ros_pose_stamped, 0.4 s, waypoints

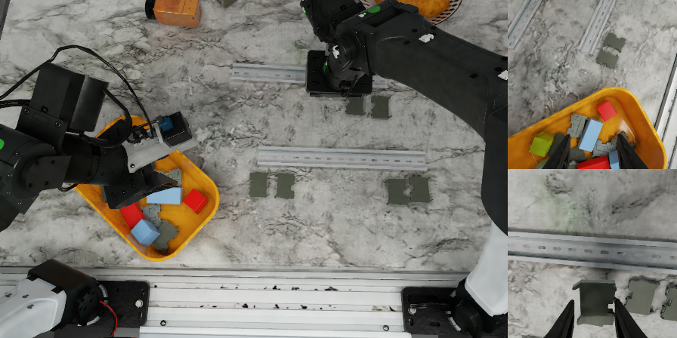R 372 -96 50, 25 8 -96, -1 -100 -8, 36. L 188 159 139, 19 -48 -85, -93 -37 0, 43. Camera 7 -6 712, 30 6 -95, 2 -100 -5
right_pose: {position: {x: 0.3723, y: -0.0957, z: 0.0500}, orientation: {x: -0.991, y: 0.012, z: -0.128, w: 0.040}}
right_gripper: {position: 0.0356}
left_pose: {position: {x: 0.1878, y: 0.1587, z: 0.1390}, orientation: {x: 0.796, y: -0.542, z: 0.221, w: 0.154}}
left_gripper: {position: 0.0428}

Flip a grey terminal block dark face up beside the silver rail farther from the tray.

right_pose: {position: {x: 0.3633, y: -0.1092, z: 0.0243}, orientation: {x: -0.995, y: 0.040, z: -0.093, w: -0.008}}
right_gripper: {position: 0.0226}
left_pose: {position: {x: 0.1623, y: 0.1886, z: 0.1166}, orientation: {x: 0.717, y: -0.672, z: 0.185, w: 0.018}}
left_gripper: {position: 0.0422}
